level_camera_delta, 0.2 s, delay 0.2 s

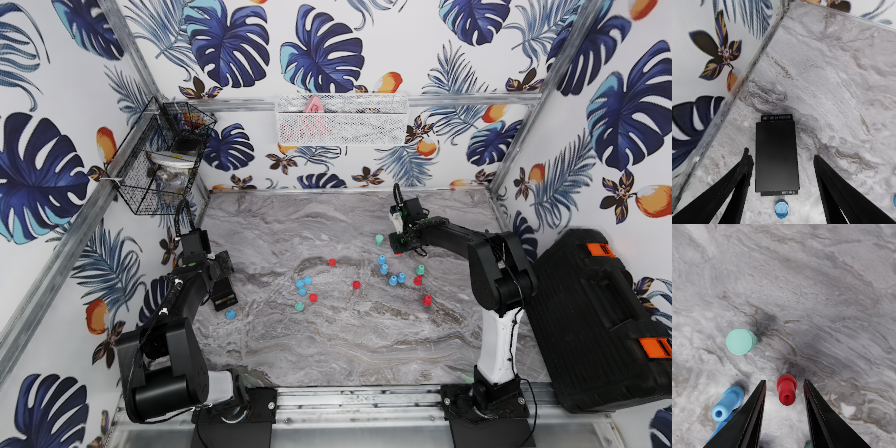R 193 836 592, -15 89 44, 95 0 32, 39. L -370 763 464, -25 78 57, 91 -1 41, 66. Camera 881, -1 77 63, 100 2 0

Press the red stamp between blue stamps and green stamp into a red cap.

R500512498497499499501 L500500500500500500499
